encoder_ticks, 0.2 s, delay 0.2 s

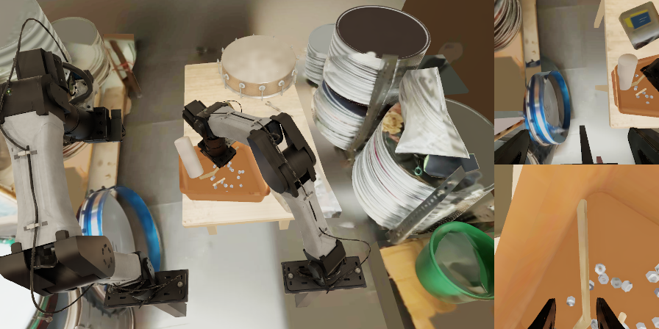R joints 38 125 97 -54 7 85, 365 31 38, 18 -1 -98, -72 -69 -13, 38. L joints 13 77 98 -83 6 11, 277 274 306, 47 -1 -88, 0 -100 2, 92. Camera -174 -29 833, 54 -3 -84, -7 -100 -1
2482,3468,3150,1432,2128,3010,38,2192,2929,3161,1099,2122,2172,92

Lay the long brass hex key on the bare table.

2486,3469,3094,1479,2152,3022,39,2192,2929,3161,1099,2122,2172,92
